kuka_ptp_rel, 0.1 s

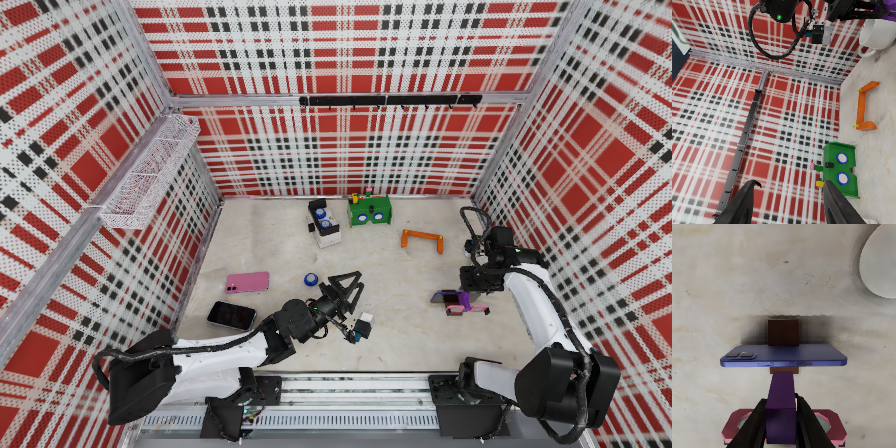R joints -9 70 59 -64 -2 -9, 245 -336 147, 24 -1 -97, 0 -100 1, 18. L joints -63 64 22 48 -12 81, 199 -3 266, 63 -77 9, -8 -18 -98, 50. Camera -122 51 885, 63 0 -77, 0 -100 0

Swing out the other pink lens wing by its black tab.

R: PTP_REL {A1 0.26, A2 1.48, A3 0.97, A4 -0.96, A5 0.48, A6 0.39}
R: GRIP(2.9)
L: GRIP(50.2)
